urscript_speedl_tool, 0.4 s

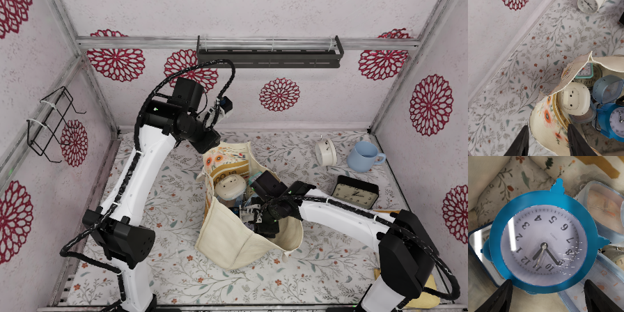R 68 788 385, -35 92 16, -4 -18 98, 74. L -62 570 538, 35 80 49, 64 18 -75, 41. Camera 891, 0 77 64, 100 0 0

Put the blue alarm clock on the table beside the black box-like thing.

speedl(in_tool([0.027, 0.012, -0.027, 0.03, 0.01, 0.24]), a=5) # right
rq_move(53) # right
speedl(in_tool([0.000, 0.000, 0.000, 0.00, 0.00, 0.00]), a=5) # left
rq_move(143) # left
